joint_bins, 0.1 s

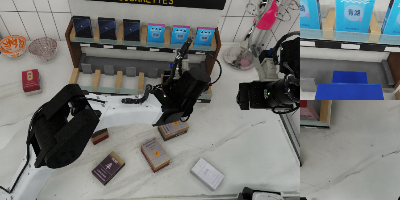R joints -8 63 66 -62 -4 -7, 264 -330 221, 50 -1 -87, -1 -100 0, 84. L joints -60 128 97 7 -51 -24, 406 -142 183, 95 -11 -28, -9 -99 8, 49. Camera -120 3 742, 59 -7 -80, -5 -100 5

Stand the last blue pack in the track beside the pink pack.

128 128 128 128 128 128 233 128 131 128 128 128 128 107
